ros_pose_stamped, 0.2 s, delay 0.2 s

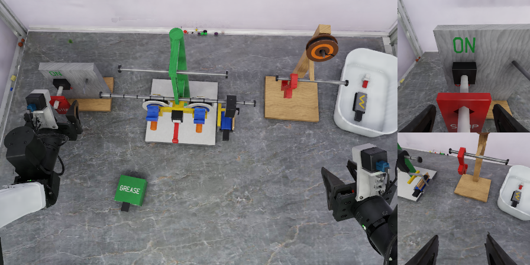R 284 -267 216, 82 22 -53, 26 -97 0, 50. L 457 361 100, 96 3 -28, 3 -100 -1, 70. Camera 142 2 817, 33 1 -94, 3 -100 0
right_pose: {position: {x: 0.2835, y: -0.2671, z: 0.2160}, orientation: {x: -0.868, y: -0.116, z: -0.478, w: 0.062}}
right_gripper: {position: 0.0501}
left_pose: {position: {x: 0.4571, y: 0.3614, z: 0.1001}, orientation: {x: -0.799, y: -0.010, z: -0.601, w: 0.012}}
left_gripper: {position: 0.0695}

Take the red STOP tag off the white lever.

right_pose: {position: {x: 0.2833, y: -0.2670, z: 0.2159}, orientation: {x: -0.868, y: -0.116, z: -0.478, w: 0.062}}
right_gripper: {position: 0.0504}
left_pose: {position: {x: 0.4547, y: 0.3620, z: 0.0983}, orientation: {x: -0.800, y: -0.011, z: -0.599, w: 0.013}}
left_gripper: {position: 0.0367}
